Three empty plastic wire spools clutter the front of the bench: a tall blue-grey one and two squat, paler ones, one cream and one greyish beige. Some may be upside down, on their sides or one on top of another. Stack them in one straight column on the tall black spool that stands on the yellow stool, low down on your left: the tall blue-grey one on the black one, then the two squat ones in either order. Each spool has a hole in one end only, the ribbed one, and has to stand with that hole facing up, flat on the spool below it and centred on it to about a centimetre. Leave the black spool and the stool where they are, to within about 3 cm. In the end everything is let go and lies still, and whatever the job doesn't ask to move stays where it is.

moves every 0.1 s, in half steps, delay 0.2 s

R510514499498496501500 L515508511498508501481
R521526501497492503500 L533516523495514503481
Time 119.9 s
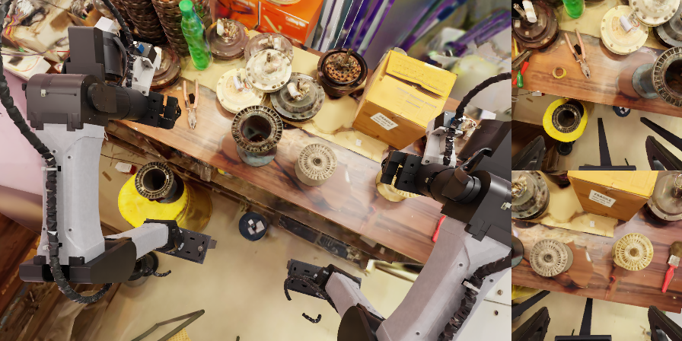C574 R580631288514589544596498473093 L449632324515589544596497472094

R533542500497486505500 L554528534491524504490
R536550503500480506500 L567534543491528506500
R533546506502476506500 L563526544497528505500
R529542509505474505500 L566522541500528506500
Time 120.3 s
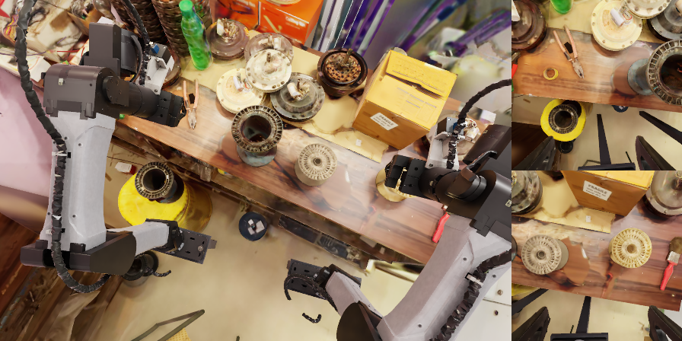C574 R586637286512591540597499474093 L456637327518592535593496463075

R529540507509472504500 L568522538502528506500
R528542505510472506500 L572524537502530506500
R529540501512472505500 L573528533500530506500
R529540501514472505500 L576530530500530506500
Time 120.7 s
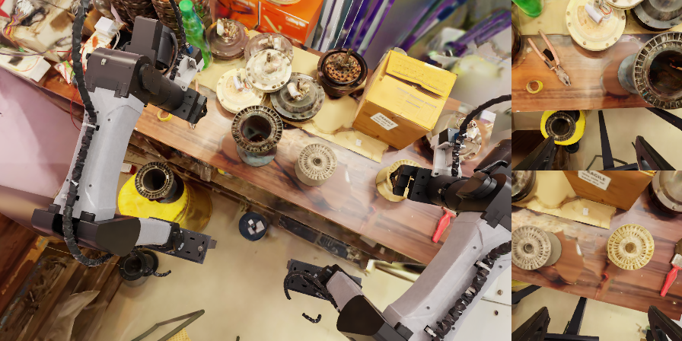C574 R592645284505591540598502481093 L467644331520594528586497449075

R527540499516474504500 L577530528500530506500
R526538495517474504500 L578532521500528506500
R526538495519474503500 L577534517500528506500
R523536494521476503500 L572532514501526504500
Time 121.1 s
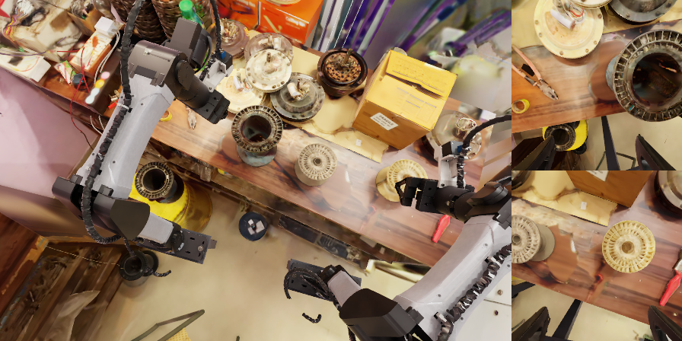C574 R597652281499590543599506489093 L479650334521596521577497437075

R526542487525474502500 L565528512501524504500
R528546482529474501500 L556524510501522504500
R529550476532474498500 L538512511502514501500
R526548475536474495500 L523502509504508501500
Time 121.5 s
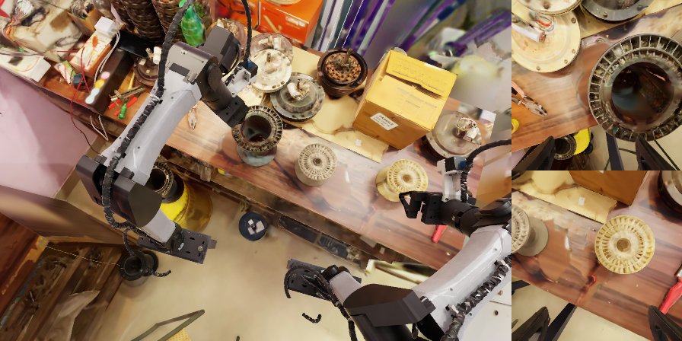C574 R603660276495587549600508496093 L489657334520597515569497428075

R524542471541476489500 L508494508504504499500
R524538471542478487500 L506492509
R519534470545480482500 L508492506
R515530469546482478500 L506494507
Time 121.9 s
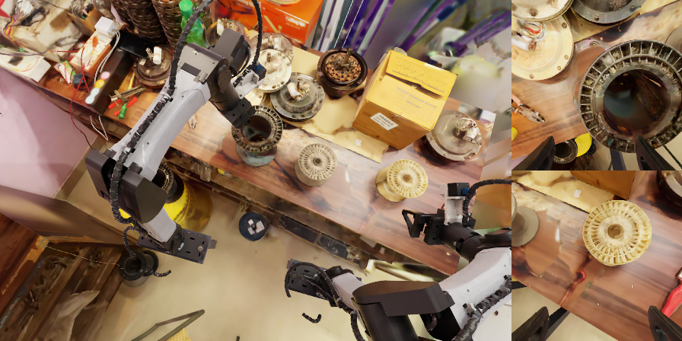C574 R609670268493580560600507502093 L491658334520597515567498426075

R510526468547486473500 L505498505
R510522466546488471500 L505500503
R508518467545492468500 L504502501
R507516465546496463500
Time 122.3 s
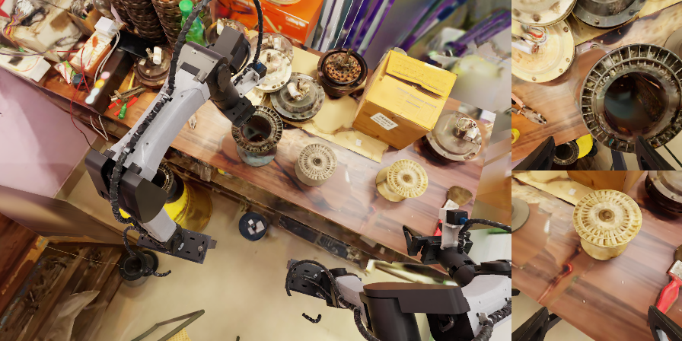C574 R612677259499569573600496505093 L492657335520597516566498425075

R506512474544498464500
R508510483541500467500
R517512516538498480500
R521516542535496493500
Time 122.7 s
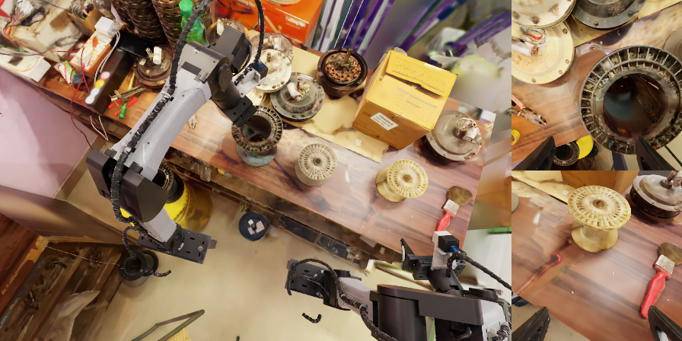C574 R613683252509555583598481502093 L492657335521597516566498425075

R524520562532496504500
R519520574532494512500
R513518573529496517500
R509514568528496522500
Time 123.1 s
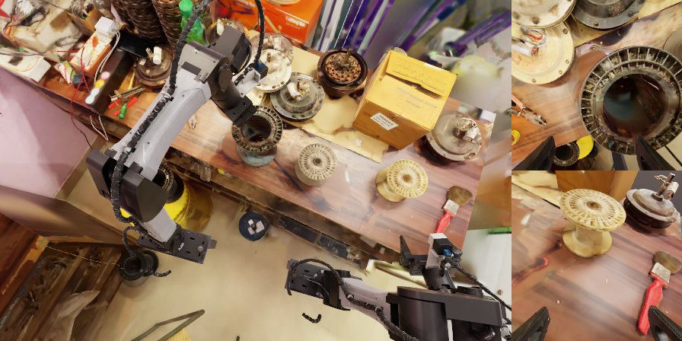C574 R616689258508546589598479502093 L492657335521597516566498425075

R503510559526496522500
R499506552524496521500
R495498536519498518500
R492496533519498516500
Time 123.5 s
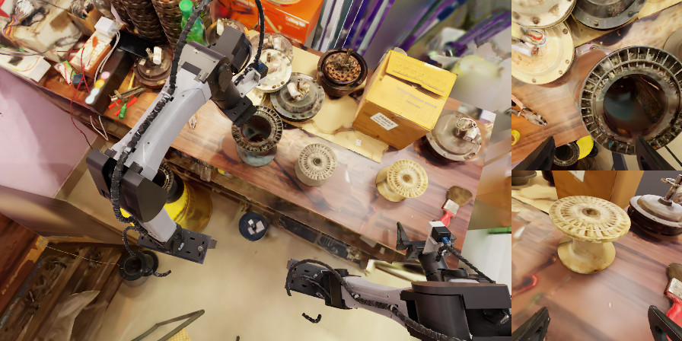C574 R618693267503539592599485503093 L492657335521597516566498425075

R490498532517496516500
R487500528515496517500
R484500527515494517500
R483498523514496515500
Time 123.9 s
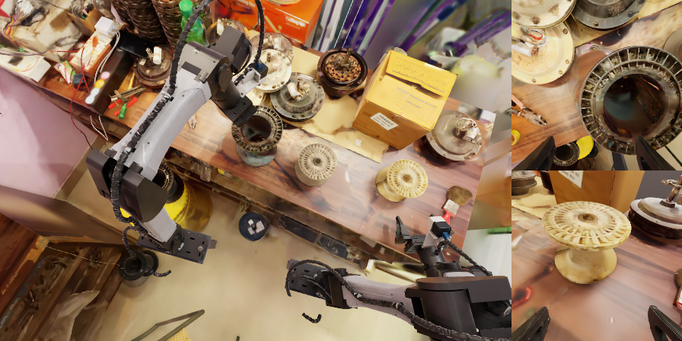C574 R618694271500536593599490504093 L492657335521597516566498425075

R481498523515494517500
R481498521512494515500
R483498521512494515500
R483496523512494515500
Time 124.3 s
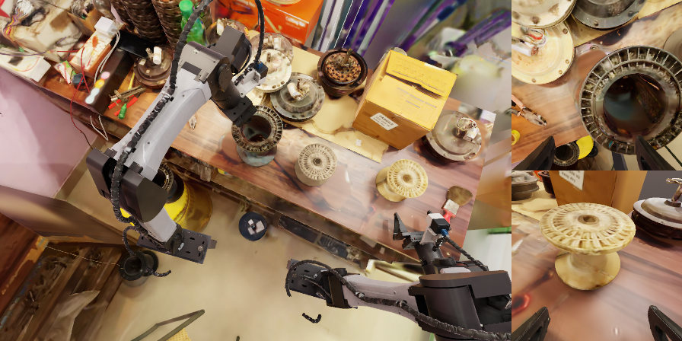C574 R618695273498534594600493504093 L492657335521597516566498425075

R484494519512496513500
R485494514511496512500
R486492510511496510500
R486492508509496510500
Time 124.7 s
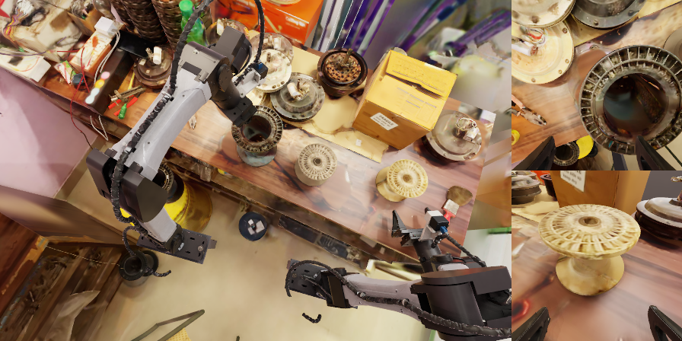C574 R618696275497532595600494505093 L492657335520597516566498425075

R484494508509496510500
R484494508509496510500
R485494506509496510500
R488496503506498507500
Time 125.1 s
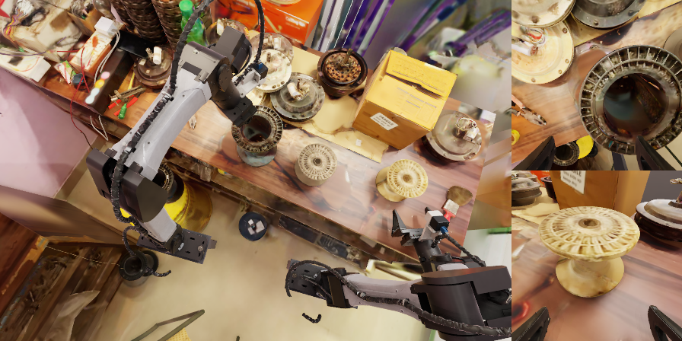C574 R617695275496530595600496506093 L492657335520597516566498425075

R494498502
hold
hold
hold
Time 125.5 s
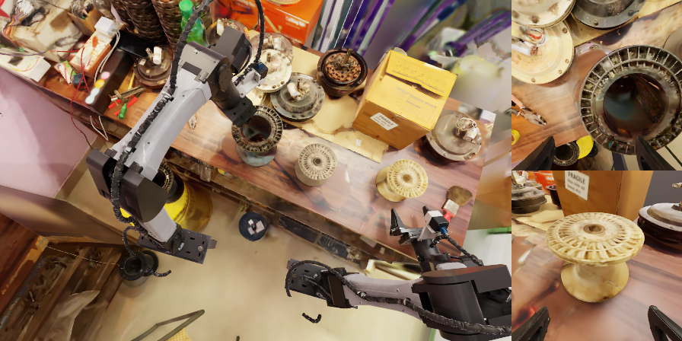C574 R616695276494527596600498506093 L492657335520597516566498425075

hold
R500506508
R500510515
R500514525498500501500
R506516531
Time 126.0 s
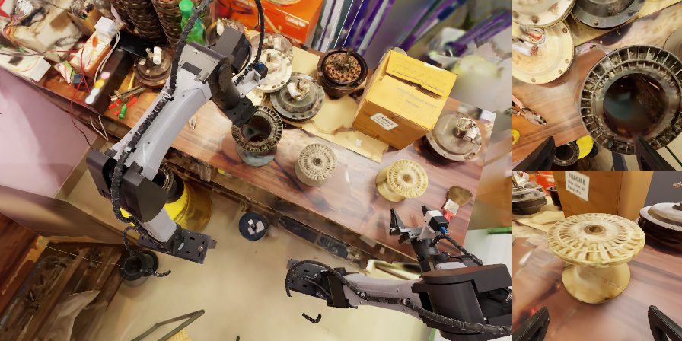C574 R615695277493527596600500507093 L492657335520597516566498425075

R511512534
R513512536497504495500
R517508535496506493500 L502514506
R520506536498506492500 L504528509502500501500
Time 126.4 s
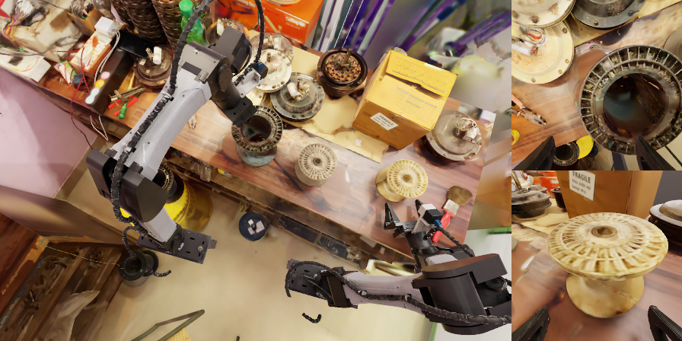C574 R612697282490526596599503510093 L492657335520597516566498425075

R520506538498508492500 L507546513
R520508538498508492500 L513552517
R523506531497508490500 L513542519
R525504531497510490500 L514536521
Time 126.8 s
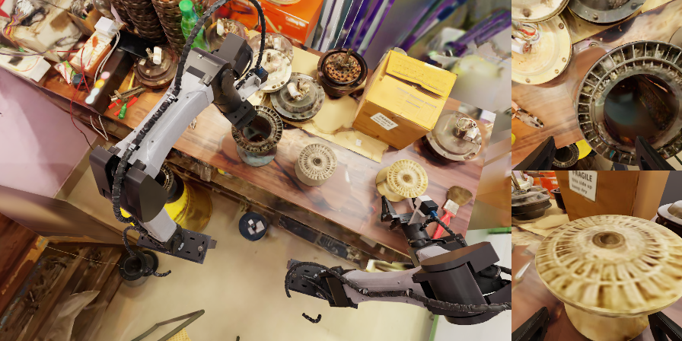C574 R611699288488526596599504511093 L492664335519597514566498425075

R526504528497510488500 L511532520
R524506527497510490500 L511532518
R523504525497508490500 L510530514
R523504519499510490500 L507526513
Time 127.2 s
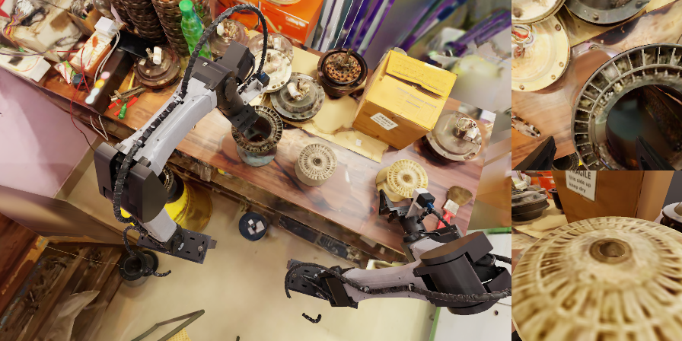C574 R611700293488526596599505511093 L494668337520597517565499424075

R523504519497508490500 L507524511
R521506519497508490500 L504524509
R520506520496508493500 L504524509
R521508517496510493500 L504524507
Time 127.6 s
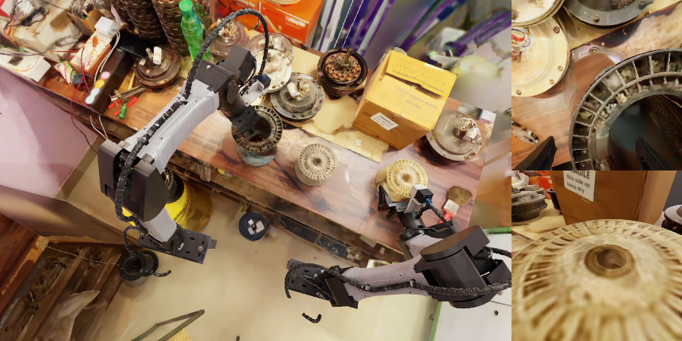C574 R611700295489526596599503511093 L495671338521596517565500424075

R522506513497510495500 L504518507
R522506507497510495500 L503514505
R522506505497508495500 L501512504
R522506505497508495500 L501512504
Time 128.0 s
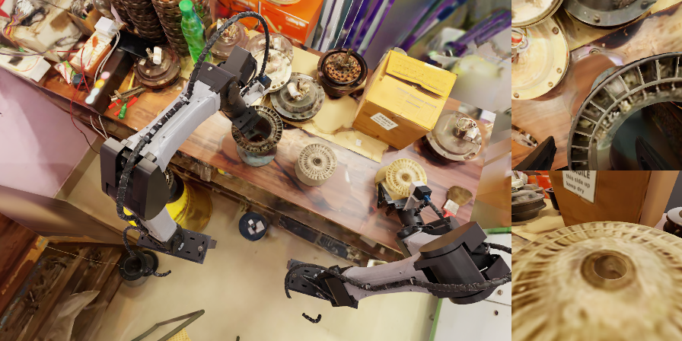C574 R611700297489525596599502510093 L495672338521596518565500424075

R521506503497508495500 L501510502
R517504504497508495500 L501506502
R513502501497506497500 L500502500
R509500502
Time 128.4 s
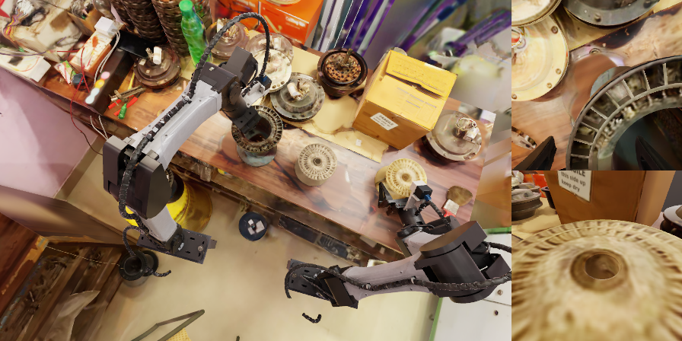C574 R613701298492527596600502508093 L495674339520597517566499425075

R504498501
R504498501
hold
hold
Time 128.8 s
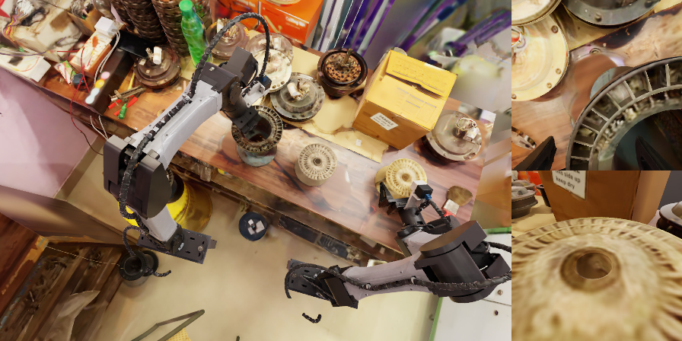C574 R613701298493527596600502507093 L495674339520597517566499425075

hold
R502498499501500498460 L500500500500500500460
R502498499501500498460 L500500500500500500460
R499504498500500500460 L500500500500500500460
R497514495494502502460 L499500498500500500463
R497512495496502501460 L497500497499502502466
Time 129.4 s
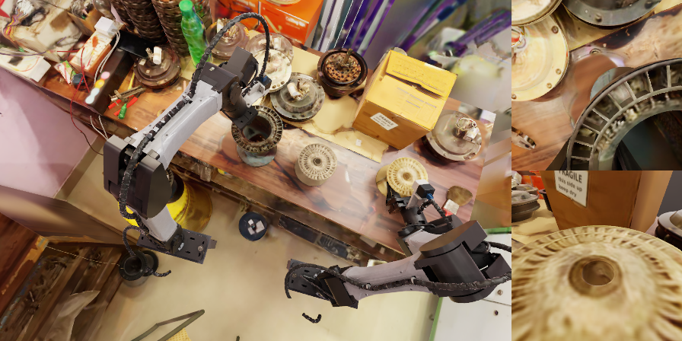C574 R614699298492525597600500508058 L496674339520596517567499426035

R497512495496502501460 L497500497499502502466
R497512495 L497500497499502502466
R497512495 L497500497
R497512495 L497500497
R497512495 L497500497
R497512495
R497512495 L497500497
R497512495
R497512495
R497512495
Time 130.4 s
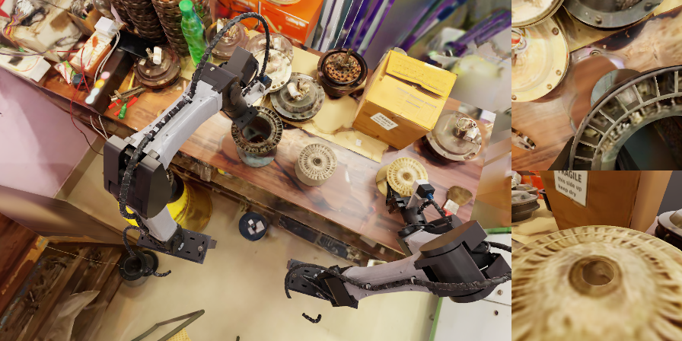C574 R614699298492525597600500508058 L496674339520596517566499425035

R497512495
R497512495
R497512495
R497512495
R497512495
R497512495 L499494502
R497512495 L499488502
R497512495 L498478501
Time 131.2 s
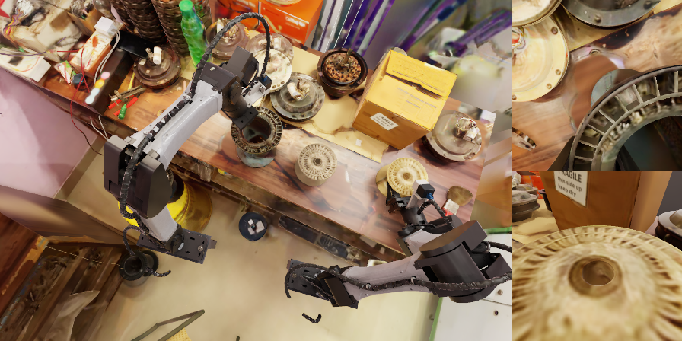C574 R614699298492525597600500508058 L495674339520597517566500425035

R497512495 L498470501
R497512495 L500460500
R497512495 L505454503503496495490
R497512495 L508444506506496490490
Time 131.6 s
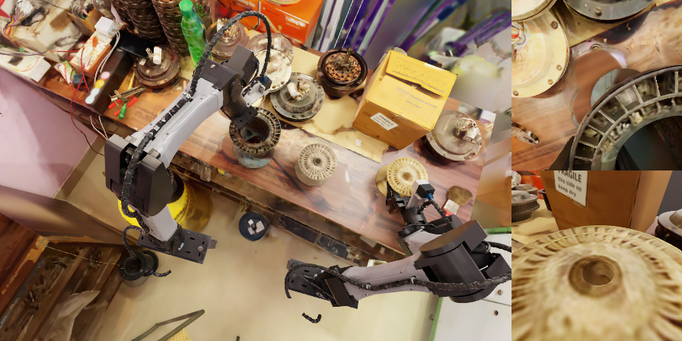C574 R614699298492525597600500508058 L493673338515598514565501424035

R497512495 L511436510507498486490
R497512495 L495432512507500486490
R497512495 L476432512507500488490
R497512495 L453436510505502488490
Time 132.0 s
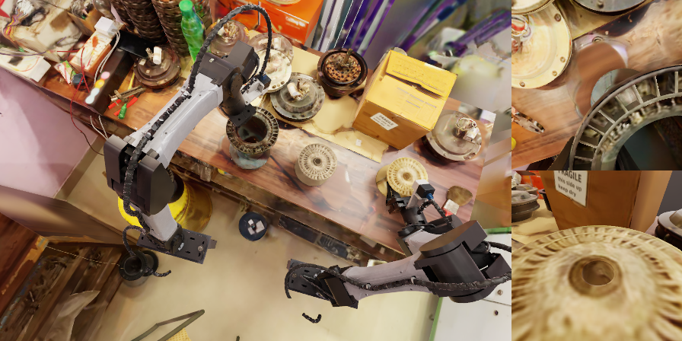C574 R614699298492525597600500508058 L492668337513598513564502423035

R497512495 L436434506506504490490
R497512495 L429426506510508489490
R497512495 L431416503513510486490
R497512495 L443412502517510485490
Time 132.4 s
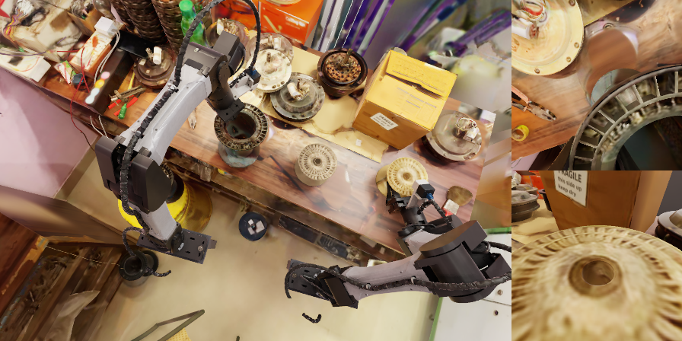C574 R614699298492525597600500508058 L481666339509599509563502422035

R497512495 L442410509523512484490
R497512495 L444416515527514485490
R497512495 L441420519529514484490
R497512495 L437418520532514488490
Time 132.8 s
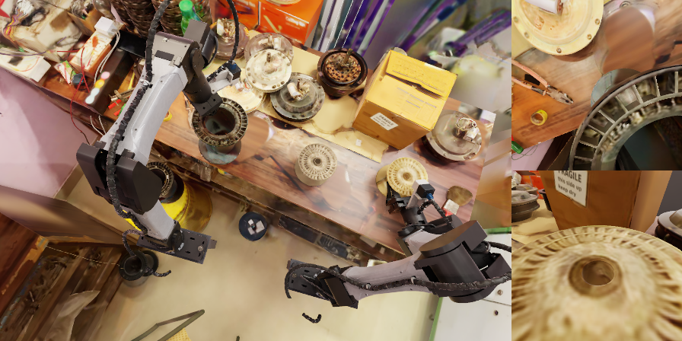C574 R614699298492525597600500508058 L468660340508599512559505419035

R497512495 L437418520534516489490
R497512495 L439416518537516490490
R497510495 L438414516539516492490
R497512495 L438414514540516494490
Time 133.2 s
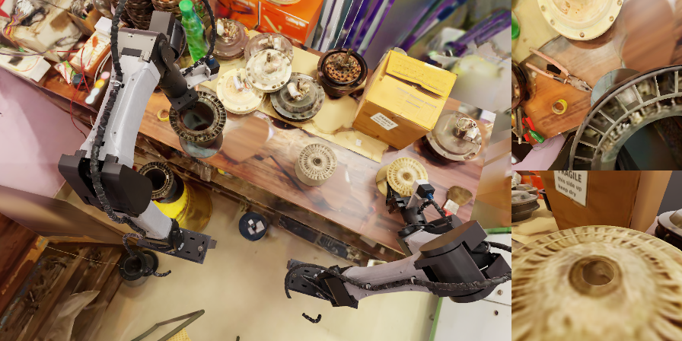C574 R614699298492525597600500508058 L455655342507598518554511416035

R497512495 L438416514540518496490
R497510497 L437416512541518500490
R497512495 L435416513542518504490
R497510495 L437414512542516504490
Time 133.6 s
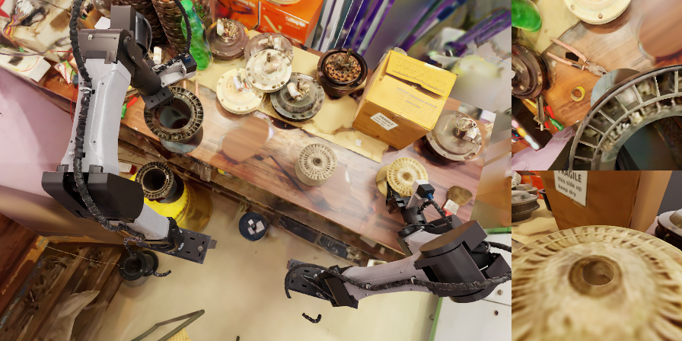C574 R614699298492525597600500508058 L441650342505597524548519414035

R497512495 L436412508543516507490
R497512495 L433412505544516509490
R497510495 L435410504544516511490
R497512495 L434418499541516514490
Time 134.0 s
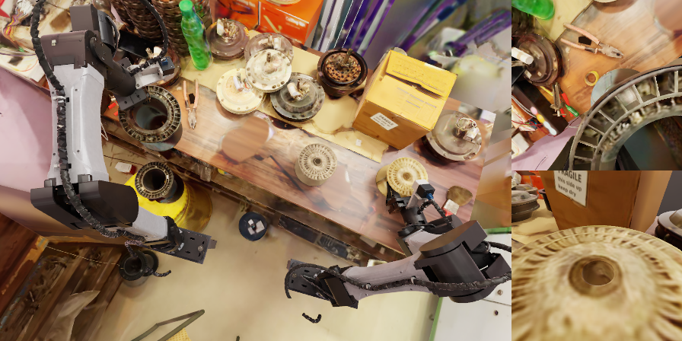C574 R614699298492525597600500508058 L428646340501595530541527413035

R497512495 L430428493537516515490
R497510495 L441436495533514514490
R497512495 L450464490522512507490
R497512495 L459490484513512501490
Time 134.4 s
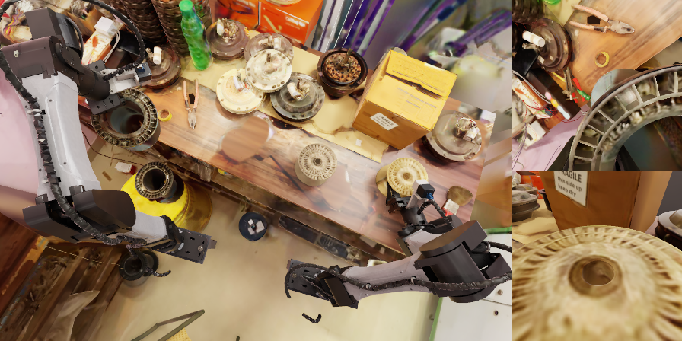C574 R614699298492525597600500508058 L415642336496594535534534412035

R497510495 L459512478503510497490
R497510495 L473506484505508497490
R497510495 L479512481502508493490
R497510497 L478524477499506488490
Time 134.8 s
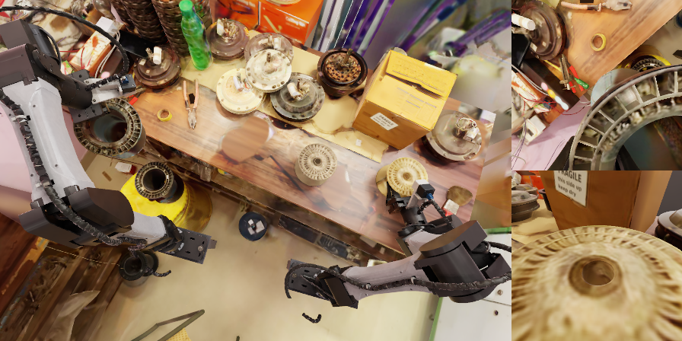C574 R614699298492525597600500508058 L407645331496595530530530410035

R497510497 L469540467494506485490
R497510495 L476532473495504487490
R497510495 L485536475495504483490
R497510495 L491540473494504477490
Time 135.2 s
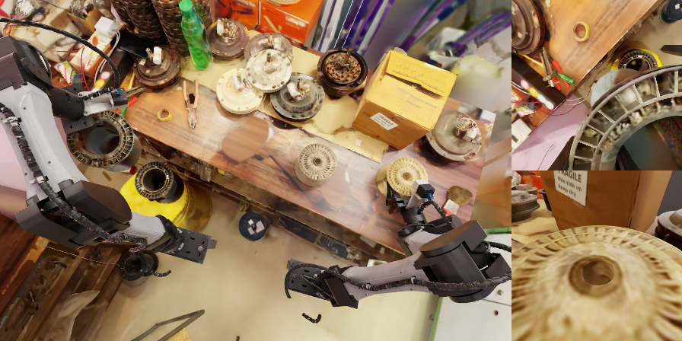C574 R614699298492525597600500508058 L402652324501598521529520407035

R497510497 L491544473493502475490
R497510497 L503558489491500471490
R497510495 L522566505491498467490
R497510495 L531556515496496468490
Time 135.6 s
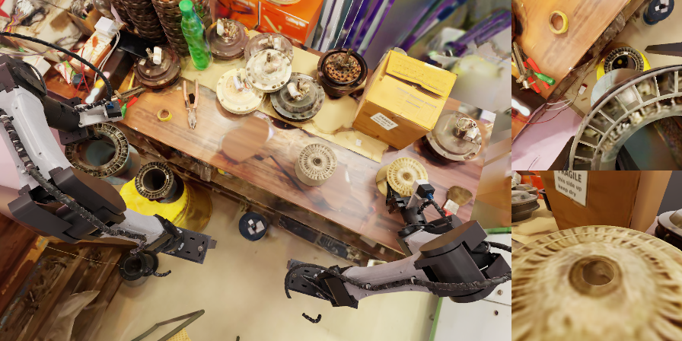C574 R614699298492525597600500508058 L398660320509599512529509405035

R497512495 L527560518499494473490
R497510497 L523562517503492481490
R497510495 L520544513507492486490
R497512495 L516550514507492488490
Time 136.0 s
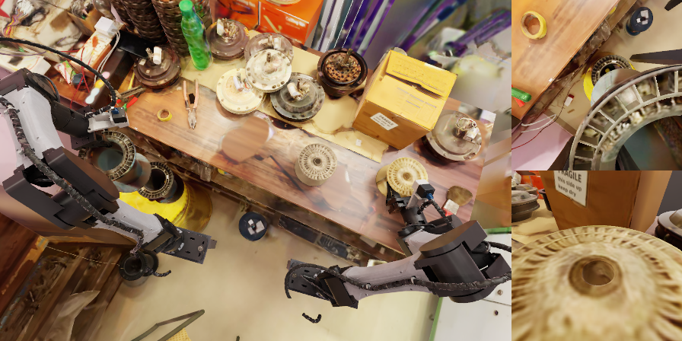C574 R614699298492525597600500508058 L400672320520598504528499404035

R497510495 L513556517510492491490
R497510495 L512550515510492491490
R497512495 L514552515510492491490
R497510495 L511544518510492491490
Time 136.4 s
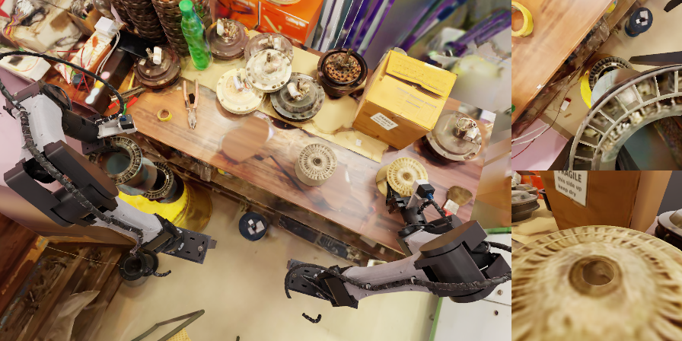C574 R614699298492525597600500508058 L401683320521598503528497404035

R497510495 L510542516513492493490
R497510495 L512536515510492491490
R497510497 L514526513510492491490
R497510495 L514518513510492491490
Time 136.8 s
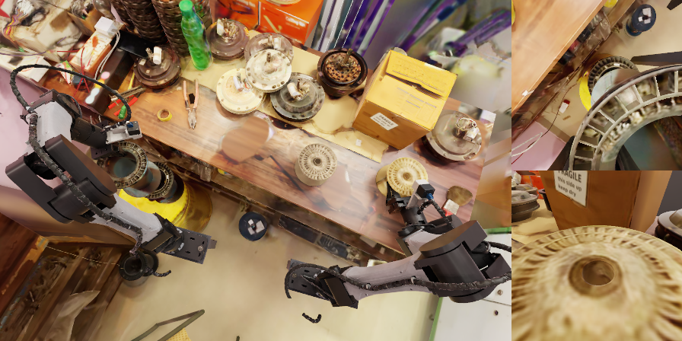C574 R614699298492525597600500508058 L400691320521598504528498404035

R497510497 L515514511510492491490
R497510495 L517512508508492490490
R497510495 L517512508507492488490
R497510495 L517512508507492488490
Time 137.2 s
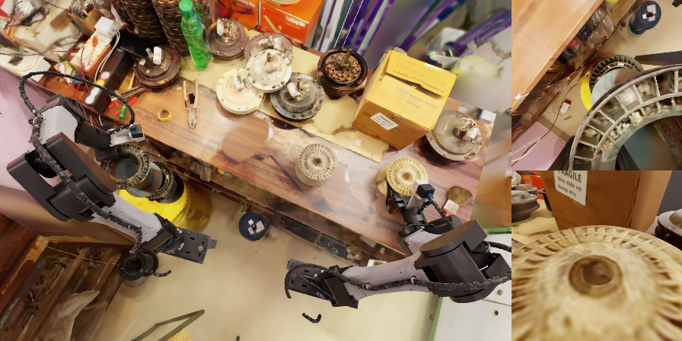C574 R614699298492525597600500508058 L400695321520598505528499404035

R497510497 L518512508507492488490
R497510495 L520506505505492488490
R497510495 L518500506506492490490
R497510497 L518494506506492490490
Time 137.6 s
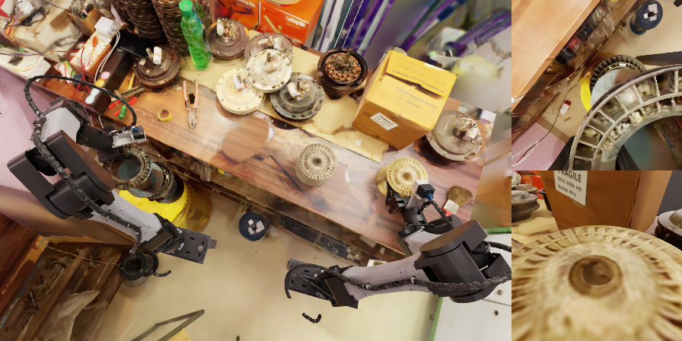C574 R614699298492525597600500508058 L400698321520598505528499404035

R497510495 L517494504506492490490
R497510495 L519494503505492488490
R497510495 L519494503505492488490
R497510495 L517492504506492490490
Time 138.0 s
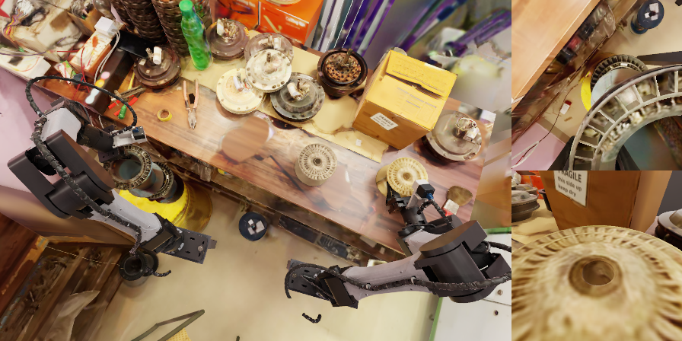C574 R614699298492525597600500508058 L400698321520598506528500404035

R497510497 L513490503504492493490
R497510495 L507490502503494495490
R497510495 L501490504
R497510495 L501490502
